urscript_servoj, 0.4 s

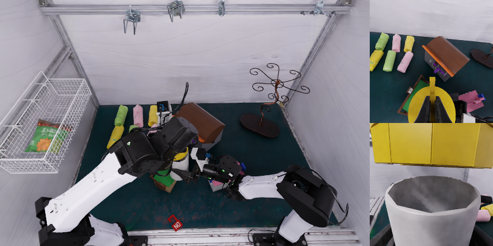R joints 49 96 36 65 -23 2, 243 80 217, 30 95 9, 95 -30 0, 79. L joints -59 80 104 -73 -42 -46, 253 100 376, 83 -8 -56, -1 -99 12, 7. Camera -133 63 875, 65 -1 -76, -2 -100 0
servoj([0.8573, 1.6689, 0.6295, 1.1365, -0.4011, 0.0338]) # right
rq_move(36) # right
servoj([-1.0372, 1.4008, 1.8111, -1.2668, -0.7295, -0.8092]) # left
rq_move(236) # left

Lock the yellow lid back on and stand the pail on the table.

servoj([0.8566, 1.6665, 0.6292, 1.1353, -0.4039, 0.0324]) # right
rq_move(79) # right
servoj([-1.0261, 1.3696, 1.7115, -1.1912, -0.7054, -0.7986]) # left
rq_move(255) # left
